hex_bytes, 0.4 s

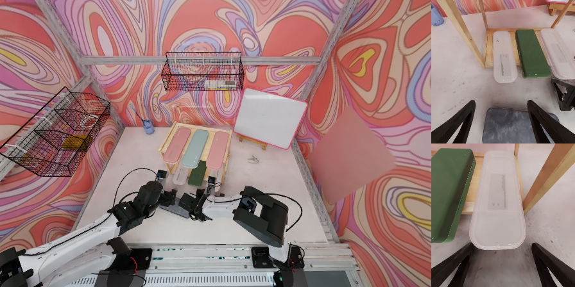R -17 775 313, 20 67 71, 97 -5 -23, 84. L -221 699 308, 18 65 74, 97 0 -24, 82. Camera 795, 0 77 63, 100 0 0

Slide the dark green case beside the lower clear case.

7D07FF7588117F380616C8008008008008008001D0
